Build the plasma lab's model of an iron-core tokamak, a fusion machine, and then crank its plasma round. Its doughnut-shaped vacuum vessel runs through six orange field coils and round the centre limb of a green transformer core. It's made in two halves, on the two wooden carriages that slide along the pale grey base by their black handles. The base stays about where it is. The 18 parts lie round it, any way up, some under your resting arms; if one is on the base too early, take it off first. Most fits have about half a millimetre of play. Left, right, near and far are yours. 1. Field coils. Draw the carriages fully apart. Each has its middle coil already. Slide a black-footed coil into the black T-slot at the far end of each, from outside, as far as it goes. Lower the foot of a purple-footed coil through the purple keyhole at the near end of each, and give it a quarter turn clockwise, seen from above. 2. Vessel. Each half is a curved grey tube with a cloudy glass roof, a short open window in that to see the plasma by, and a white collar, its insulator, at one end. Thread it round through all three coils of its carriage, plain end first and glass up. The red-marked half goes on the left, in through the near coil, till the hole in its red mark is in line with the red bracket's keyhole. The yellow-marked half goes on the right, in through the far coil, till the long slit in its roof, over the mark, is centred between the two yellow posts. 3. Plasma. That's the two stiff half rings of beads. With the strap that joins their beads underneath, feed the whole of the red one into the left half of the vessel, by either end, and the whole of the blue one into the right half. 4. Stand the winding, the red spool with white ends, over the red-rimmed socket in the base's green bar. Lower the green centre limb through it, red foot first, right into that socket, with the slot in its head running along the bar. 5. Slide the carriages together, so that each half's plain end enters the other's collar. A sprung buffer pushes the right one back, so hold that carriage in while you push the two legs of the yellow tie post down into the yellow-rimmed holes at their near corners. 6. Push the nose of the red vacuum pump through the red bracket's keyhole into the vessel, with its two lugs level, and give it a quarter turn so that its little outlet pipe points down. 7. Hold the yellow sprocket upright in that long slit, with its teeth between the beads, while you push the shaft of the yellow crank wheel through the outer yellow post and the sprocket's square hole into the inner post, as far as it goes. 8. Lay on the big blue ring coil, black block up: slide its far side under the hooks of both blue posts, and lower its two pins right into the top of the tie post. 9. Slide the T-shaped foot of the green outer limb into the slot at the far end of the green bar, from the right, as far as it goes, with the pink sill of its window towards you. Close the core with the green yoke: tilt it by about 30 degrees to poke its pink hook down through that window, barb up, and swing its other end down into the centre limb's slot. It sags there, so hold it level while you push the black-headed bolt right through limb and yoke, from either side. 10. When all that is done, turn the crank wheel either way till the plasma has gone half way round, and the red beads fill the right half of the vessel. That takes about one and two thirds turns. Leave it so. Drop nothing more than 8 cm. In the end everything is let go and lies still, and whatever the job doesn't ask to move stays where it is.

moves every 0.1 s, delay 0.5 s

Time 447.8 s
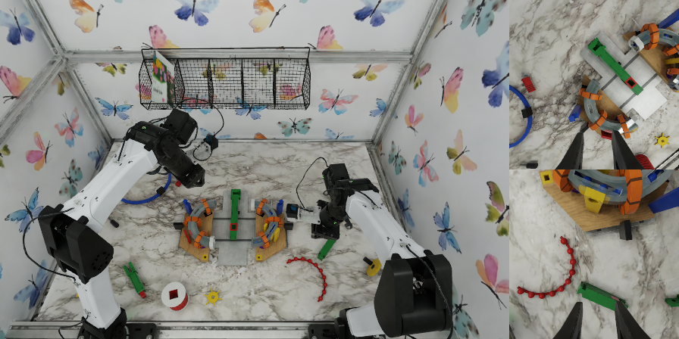C551 R545691346477597508517496598034 L457665373523594525572500431029

R488512488497482500500 L458491484500490499500
R490509489497485500500 L466492488501492499500
R491508489497485500500 L468492485501492499500
R491509489497484500500 L468495482500492499500
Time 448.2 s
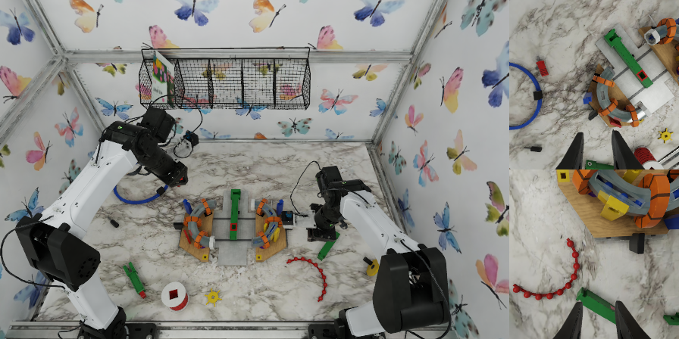C551 R542694345477597504505497600034 L447662372521594528578500438029

R489511487496482500500 L460495479500489499500
R491509487496486500500 L469494483501492499500
R492509487496486501500 L472495480501492499500
R492509487497485501500 L471496477501491499500
